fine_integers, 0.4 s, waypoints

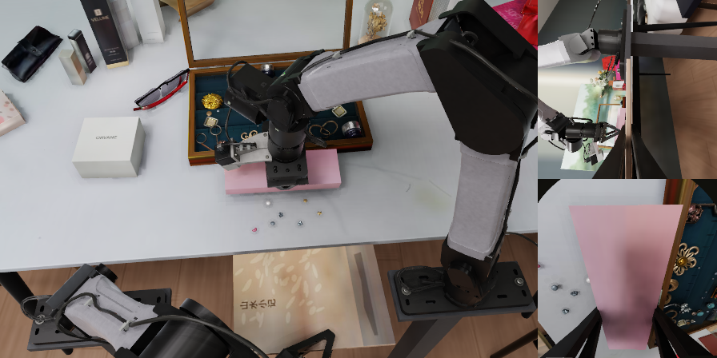R 238 -21 49, 23 4 -97, 97 1 23, 65. L -59 -63 9, 69 -72 -3, -6 -2 -100, 7. Camera -254 19 719, 57 -2 -82, -7 -100 -3
23774,-2120,4874,20979,21331,2869,6538,-5932,-6326,915,-7829,17952,-17841,684

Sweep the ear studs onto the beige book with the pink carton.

23722,-3288,3436,20840,20887,2355,6368,-5118,-5856,307,-7676,17905,-17485,0
